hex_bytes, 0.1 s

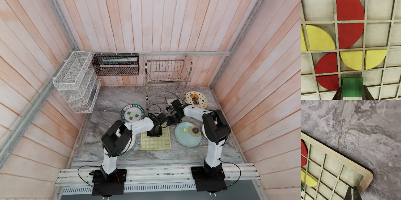R 147 872 445, -44 90 -3, 84 43 34, 2. L 47 868 357, 12 99 10, 99 -13 2, 23. Camera 892, 1 78 62, 100 -1 0

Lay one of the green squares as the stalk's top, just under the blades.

8008008007F08047FDFCD8057FF802800800800DD0
